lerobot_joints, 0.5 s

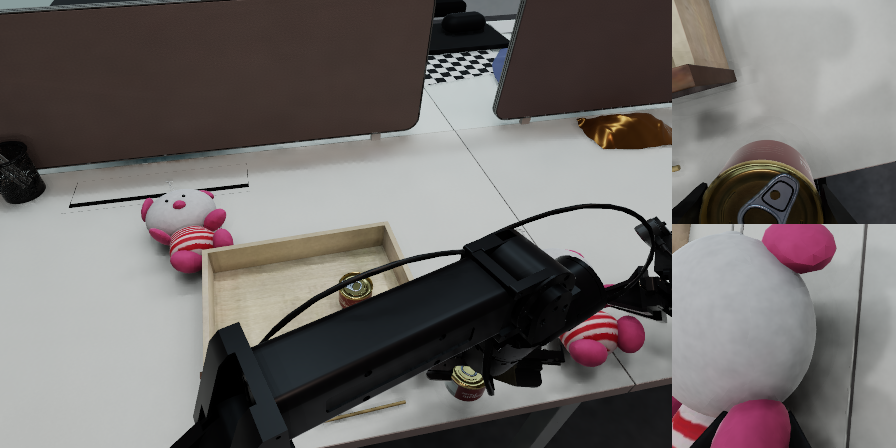R joints -47 104 62 -55 -53 -45, 299 -411 67, 50 62 -61, 14 -75 -65, 27. L joints -70 147 146 -80 -17 -56, 219 -174 73, 26 -6 -96, -23 -97 0, 53. Camera -38 35 598, 72 -11 -69, -15 -99 0
{"right_j1.pos": -47.0, "right_j2.pos": 103.7, "right_j3.pos": 62.2, "right_j4.pos": -54.8, "right_j5.pos": -52.8, "right_j6.pos": -45.0, "right_grip.pos": 31, "left_j1.pos": -70.0, "left_j2.pos": 146.8, "left_j3.pos": 145.8, "left_j4.pos": -79.9, "left_j5.pos": -17.0, "left_j6.pos": -56.1, "left_grip.pos": 60}

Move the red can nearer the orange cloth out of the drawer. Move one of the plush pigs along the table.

{"right_j1.pos": -49.2, "right_j2.pos": 104.4, "right_j3.pos": 60.1, "right_j4.pos": -56.1, "right_j5.pos": -52.7, "right_j6.pos": -49.3, "right_grip.pos": 0, "left_j1.pos": -70.1, "left_j2.pos": 147.1, "left_j3.pos": 140.0, "left_j4.pos": -72.8, "left_j5.pos": -17.7, "left_j6.pos": -55.2, "left_grip.pos": 14}
